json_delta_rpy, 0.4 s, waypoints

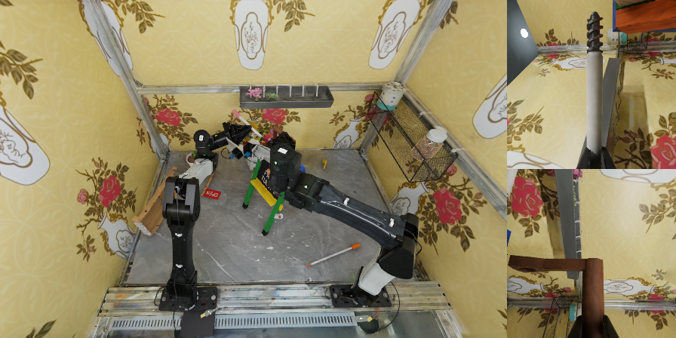R 368 -33 448, 98 -18 -1, 1 0 100, 16. L 523 83 360, 26 -94 23, 14 -20 -97, 10. Camera -140 64 889, 65 0 -76, -1 -100 -1

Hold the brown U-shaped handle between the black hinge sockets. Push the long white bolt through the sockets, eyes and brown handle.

{"right": {"position": {"x": -0.7, "y": 2.7, "z": -7.5}, "rotation": {"roll": -0.2, "pitch": 0.2, "yaw": 0.2}, "grip": 0.00}, "left": {"position": {"x": -6.1, "y": -4.3, "z": -2.2}, "rotation": {"roll": -0.4, "pitch": -0.1, "yaw": 0.1}, "grip": 0.00}}
